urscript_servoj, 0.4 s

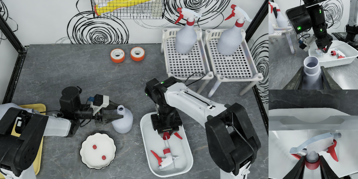R joints 31 118 85 -74 -6 21, 262 -129 53, -29 -6 -96, 15 -99 1, 31. L joints -16 116 43 55 74 17, 324 46 126, 2 -100 -8, -100 -2 -1, 34. Camera 6 1 845, 50 -1 -87, -2 -100 0
servoj([0.5356, 2.0522, 1.4875, -1.2843, -0.1008, 0.3683]) # right
rq_move(166) # right
servoj([-0.2753, 2.0170, 0.7580, 0.9524, 1.2846, 0.2923]) # left
rq_move(158) # left

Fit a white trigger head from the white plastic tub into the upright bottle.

servoj([0.5294, 2.0002, 1.7041, -1.5325, -0.1083, 0.3594]) # right
rq_move(184) # right
rq_move(177) # left
